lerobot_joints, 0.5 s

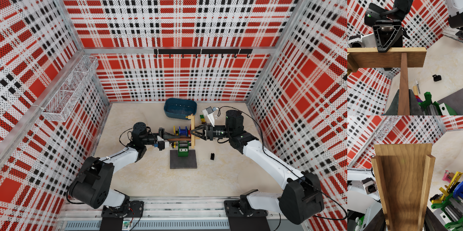R joints 21 74 54 0 -59 26, 278 -45 295, 14 98 -16, 70 -22 -68, 44. L joints -21 84 38 44 67 48, 264 32 253, 3 -100 1, -70 -3 -72, 7. Camera -125 52 895, 64 0 -77, -1 -100 0
{"right_j1.pos": 20.6, "right_j2.pos": 73.8, "right_j3.pos": 53.9, "right_j4.pos": 0.1, "right_j5.pos": -58.9, "right_j6.pos": 25.8, "right_grip.pos": 49, "left_j1.pos": -21.2, "left_j2.pos": 83.8, "left_j3.pos": 38.2, "left_j4.pos": 43.6, "left_j5.pos": 66.5, "left_j6.pos": 48.2, "left_grip.pos": 8}

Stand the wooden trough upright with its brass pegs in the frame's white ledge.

{"right_j1.pos": 20.6, "right_j2.pos": 73.8, "right_j3.pos": 53.8, "right_j4.pos": 0.1, "right_j5.pos": -58.9, "right_j6.pos": 25.8, "right_grip.pos": 35, "left_j1.pos": -17.7, "left_j2.pos": 82.5, "left_j3.pos": 37.0, "left_j4.pos": 43.1, "left_j5.pos": 70.0, "left_j6.pos": 48.6, "left_grip.pos": 36}
